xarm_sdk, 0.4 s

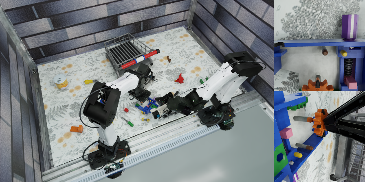R 158 -20 77, 81 38 -45, 43 15 89, 0. L 197 53 70, 12 -23 -97, -88 -47 0, 11. Camera -344 303 955, 55 -22 -81, -38 -92 0
right.set_servo_cartesian([157.8, -19.8, 77.3, 116.7, -2.4, 113.8])
right.set_gripper_position(0)
left.set_servo_cartesian([197.3, 53.4, 69.7, -180.0, -15.1, -61.8])
left.set_gripper_position(97)

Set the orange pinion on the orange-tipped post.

right.set_servo_cartesian([157.9, -19.8, 77.5, 116.7, -2.5, 113.8])
left.set_servo_cartesian([195.8, 54.7, 64.0, -180.0, -14.4, -63.2])
left.set_gripper_position(53)
